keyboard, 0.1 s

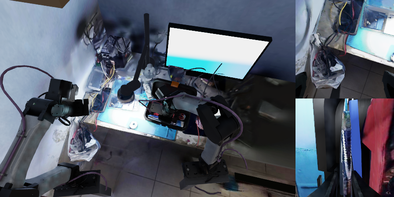R 70 889 414, -18 98 4, 31 2 95, 16. L -321 675 369, -2 88 48, 100 -2 8, 89. Camera 937, -1 85 53, 100 2 0

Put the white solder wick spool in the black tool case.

R> f1 x1
